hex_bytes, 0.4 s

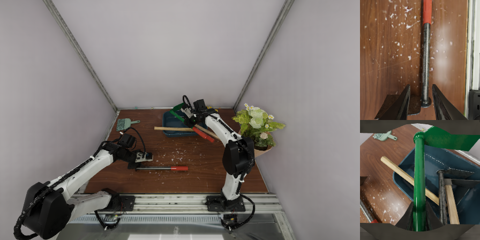R 36 626 500, -50 77 39, 72 13 68, 22. L -229 710 251, 44 90 4, 3 3 -100, 43. Camera 798, -1 77 64, 100 1 0

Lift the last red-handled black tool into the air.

7EE83682B7EE7FA83BFFF7DC80284E7E980781288A
